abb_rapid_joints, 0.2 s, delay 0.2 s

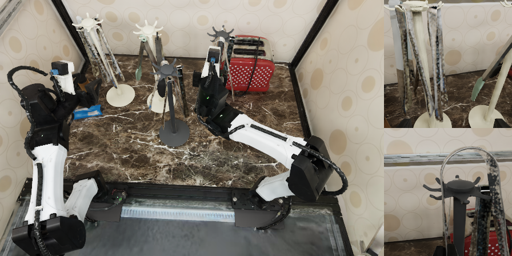R joints 50 81 60 27 56 -5, 364 -95 365, 99 -12 5, -12 -99 -2, 3. L joints 18 43 43 -9 32 5, 301 310 322, 96 -25 -14, -25 -97 1, 73. Camera -158 -40 862, 48 0 -88, 4 -100 2
T_ROB_R: MoveAbsJ [49.6,80.9,60.1,27.2,56.3,-4.6], vmax, fine, tool0;
T_ROB_R: g_MoveTo 3.2;
T_ROB_L: MoveAbsJ [17.7,43.4,43.2,-9.2,31.8,5.3], vmax, fine, tool0;
T_ROB_L: g_MoveTo 72.7;

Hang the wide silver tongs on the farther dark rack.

T_ROB_R: MoveAbsJ [47.1,83.1,57.2,30.8,53.5,-4.2], vmax, fine, tool0;
T_ROB_R: g_MoveTo 0.0;
T_ROB_L: g_MoveTo 72.2;
